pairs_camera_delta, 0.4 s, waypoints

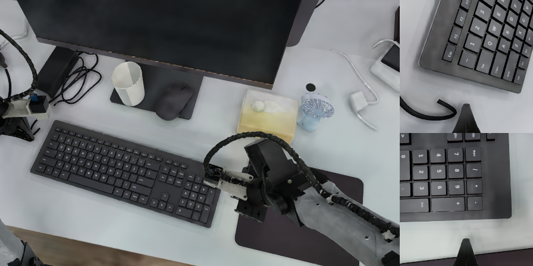R 77 137 801, -42 21 88, 32 -88 36, 0. L -403 10 859, 40 60 70, 3 75 -66, 0. Camera 811, 0 -39 -92

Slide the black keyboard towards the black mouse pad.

R: position x=-5 y=+7 z=+0 rotation rx=-1.3 ry=-1.4 rz=-0.8 | L: position x=+2 y=+3 z=-4 rotation rx=-1.3 ry=+0.5 rz=-0.4
